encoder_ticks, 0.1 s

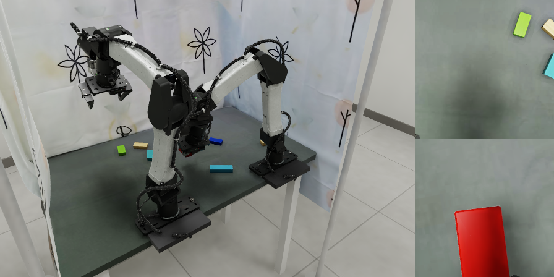R joints 76 98 67 -56 28 86, 152 50 89, 46 -6 -88, -19 -98 -4, 28. L joints 12 77 97 -84 6 12, 272 273 303, 44 -1 -90, -1 -100 1, 94. Camera -703 601 762, 69 -51 -52, -60 -80 0
2909,3158,2808,1416,2361,3027,28,2189,2925,3155,1087,2116,2181,94

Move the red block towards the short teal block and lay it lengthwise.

2927,3256,2847,1435,2343,3050,12,2189,2925,3155,1087,2116,2181,94
